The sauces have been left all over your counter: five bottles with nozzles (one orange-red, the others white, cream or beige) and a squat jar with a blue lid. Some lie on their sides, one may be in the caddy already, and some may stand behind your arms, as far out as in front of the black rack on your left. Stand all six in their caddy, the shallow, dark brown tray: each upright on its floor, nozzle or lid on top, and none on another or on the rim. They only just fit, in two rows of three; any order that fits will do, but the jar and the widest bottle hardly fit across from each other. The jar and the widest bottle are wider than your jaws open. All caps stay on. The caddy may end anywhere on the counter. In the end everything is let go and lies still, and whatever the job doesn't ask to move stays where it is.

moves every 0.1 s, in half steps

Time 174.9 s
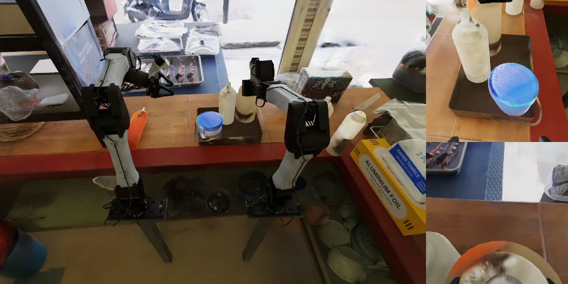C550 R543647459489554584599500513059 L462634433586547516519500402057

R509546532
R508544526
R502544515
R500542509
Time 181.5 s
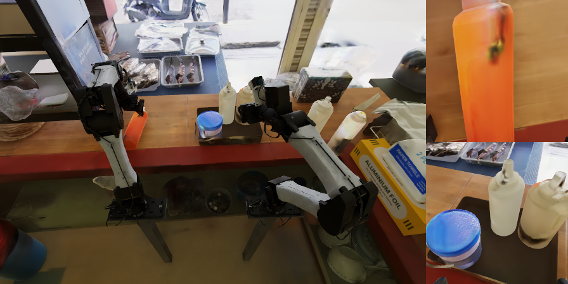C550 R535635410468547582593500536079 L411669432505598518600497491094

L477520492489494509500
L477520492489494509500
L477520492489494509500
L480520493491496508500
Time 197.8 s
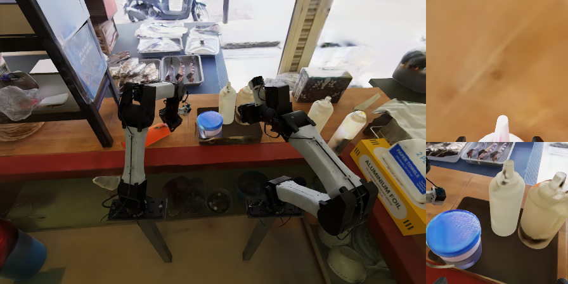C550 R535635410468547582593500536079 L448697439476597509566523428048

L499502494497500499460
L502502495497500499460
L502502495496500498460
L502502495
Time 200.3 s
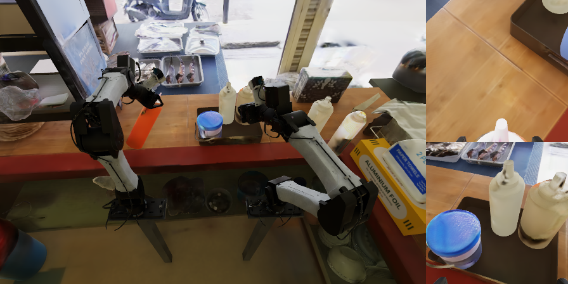C550 R535635410468547582593500536079 L444651435541577549572506431047

L537366548551500485490
L546348552556500482490
L537356546554500486490
L530362541551502489490
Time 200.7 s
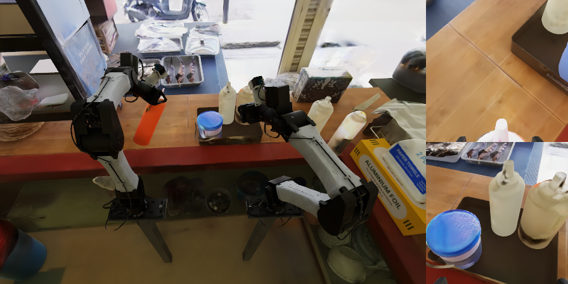C550 R535635410468547582593500536079 L448648438544572554574505433047

L539348545556502485490
L534354540553502488490
L532358537551504489490
L541346541557502486490
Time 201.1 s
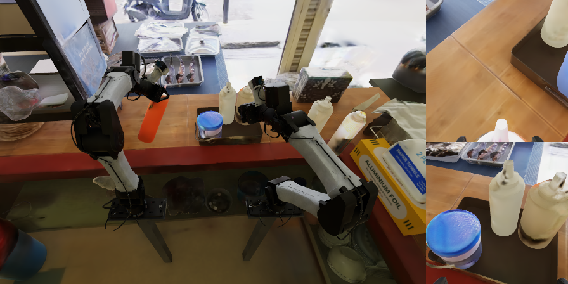C550 R535635410468547582593500536079 L450646440545569557575505435047

L535352538555502487490
L531358535553504488490
L539344540558502485490
L534348536555502487490
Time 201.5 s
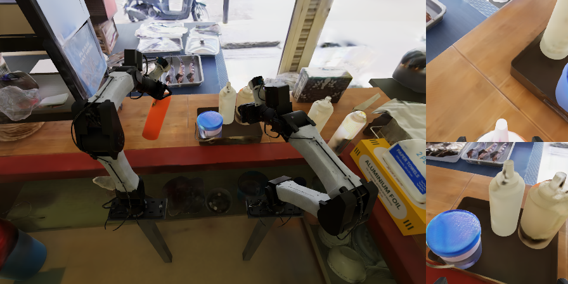C550 R535635410468547582593500536079 L453643442546566560577504436047

L530352533554502490490
L522360527551502492490
L534344536557500486490
L533346534558500488490
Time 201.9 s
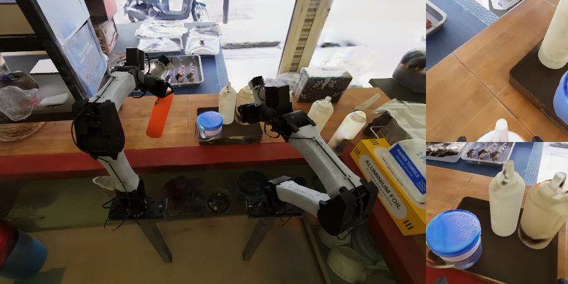C550 R535635410468547582593500536080 L456641444548562562577503437047

L529348532556502489490
L517356527553502493490
L530342533557500486490
L530344533558500488490
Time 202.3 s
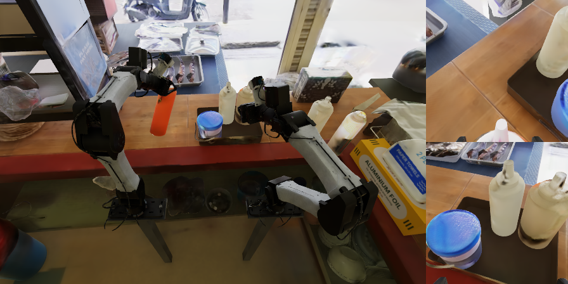C550 R535635410468547582593500536080 L459639445549559564578503437047

L527346531558500488490
L519352526555500492490
L530338533558498485490
L529342532558500488490
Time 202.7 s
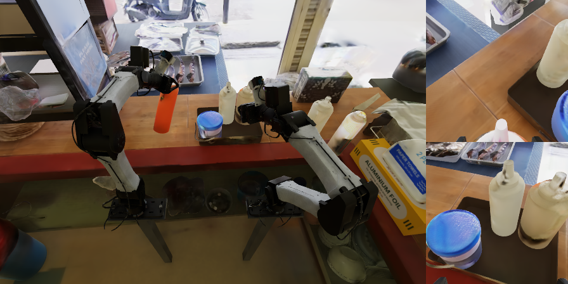C550 R535635410468547582593500536080 L460637447550556566579503439047

L527344528556500489490
L518350524554500490490
L513356523551500492490
L512358521552502494490
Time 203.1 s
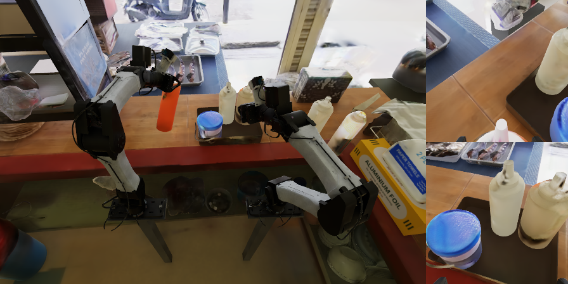C550 R535635410468547582593500536080 L462635448550553568579503439047

L512358521552502494490
L530346529557500486490
L546358536552498482490
L558380541545496479490
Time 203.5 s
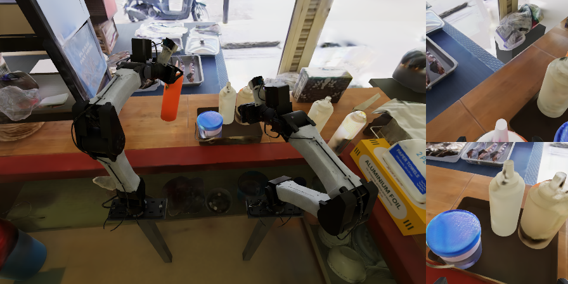C550 R535635410468547582593500536080 L467622451553541574579508440047

L559408547537494479490
L555430556531492478490
L534448552525492483490
L529456555523490484490
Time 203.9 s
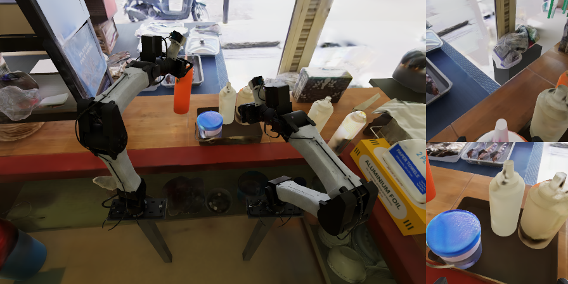C550 R535635410468547582593500536080 L476617454555533577580505441047

L527456551524490486490
L529450550527490487490
L527446544529494486490
L523450540527494487490
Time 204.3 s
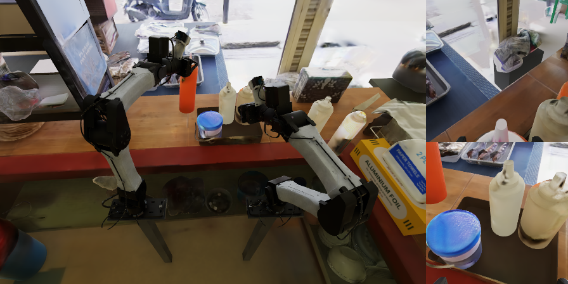C550 R535635410468547582593500536080 L480618458554531579582503443047

L516452537526494490490
L516454537525494491490
L517458534523496492490
L519458533523496492490
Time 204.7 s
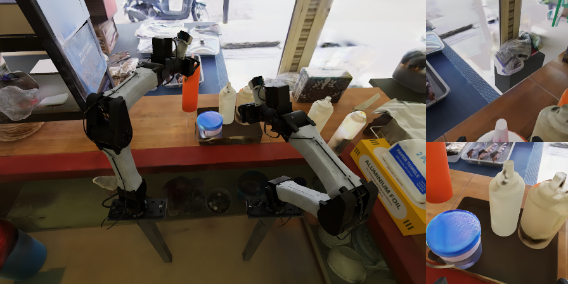C550 R535635410468547582593500536080 L483618460553530580583502444047

L518458531523496492490
L514458529523496492490
L510456526523496492490
L506454527523496492490
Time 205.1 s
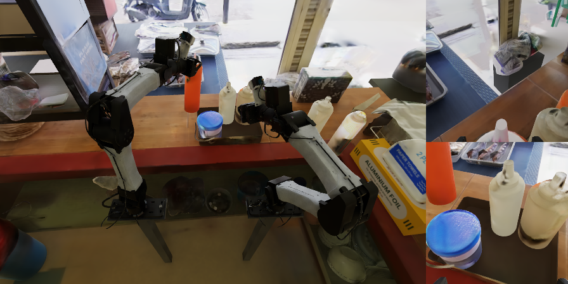C550 R535635410468547582593500536080 L484619460553530580583501445047

L505452525524496493490
L505452525524498493490
L505454525524498493490
L505456520524498493490
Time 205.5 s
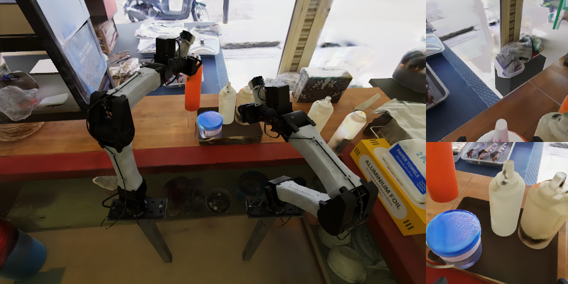C550 R535635410468547582593500536080 L485618462552528581584502445047

L503458514519500494490
L503462510518500495490
L503470505513500495490
L502478503510500497490
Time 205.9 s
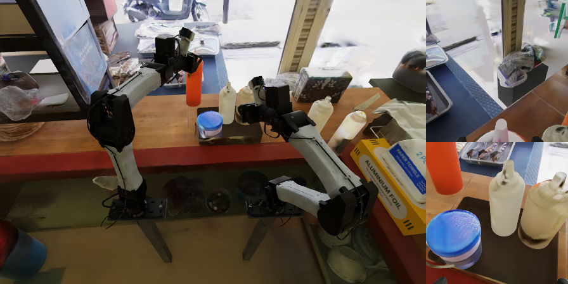C550 R535635410468547582593500536080 L485614463552521583584504446047

L501488502
hold
hold
hold
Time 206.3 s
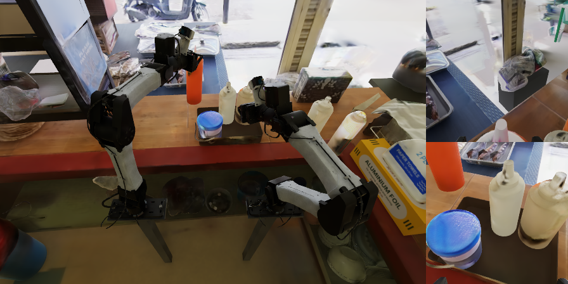C550 R535635410468547582593500536080 L485613464552519583584504446047

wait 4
R517504497499504498500 L508500507502494495490
R532508496496510498500 L516498516505486488490
R558512493495518498500 L533512514504482482490
R577510491495524498500 L546530508503480480490
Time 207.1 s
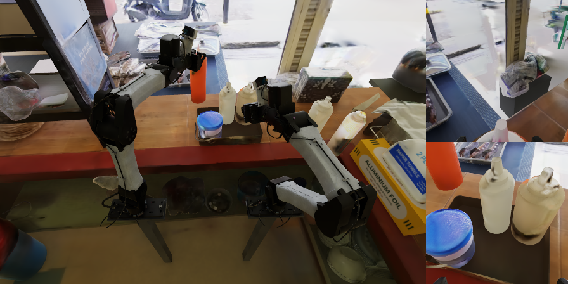C550 R540635410474548584595500530080 L490612465549515586587501450047

R586508490495526498500 L547550494496482484490
R584512489494526497500 L543564487490484487490
R580512491494524497500 L527560487491486492490
R579510490495524498500 L516548488493488495490
